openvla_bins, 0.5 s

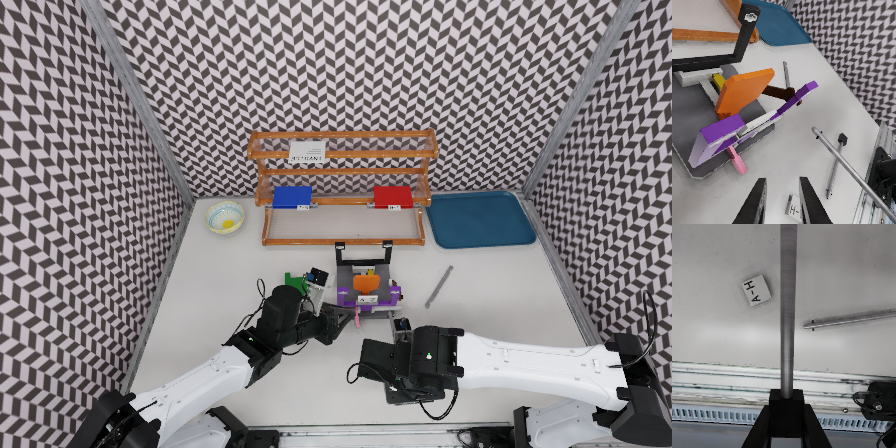R 139 327 694, 2 54 84, 100 -8 2, 21. L 22 199 786, 79 -9 61, 62 10 -78, 25. Camera 875, -2 -63 -77

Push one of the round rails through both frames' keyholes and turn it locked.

130 121 136 128 130 131 0 129 128 127 129 129 128 67
